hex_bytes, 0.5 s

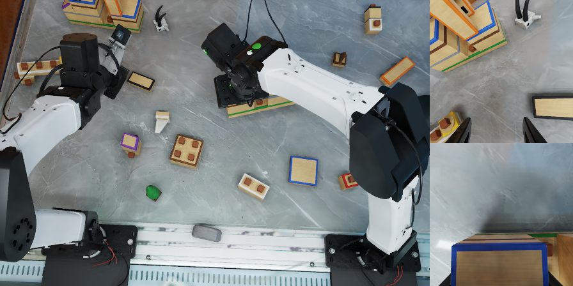R 62 736 368, -1 96 26, 98 -5 20, 65. L -237 704 431, -1 67 74, 83 42 -37, 53. Camera 792, 1 95 32, 100 -1 0

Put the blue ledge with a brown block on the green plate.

7177957BE9CF7B53F9BF47B28DA6695A06D5B39724
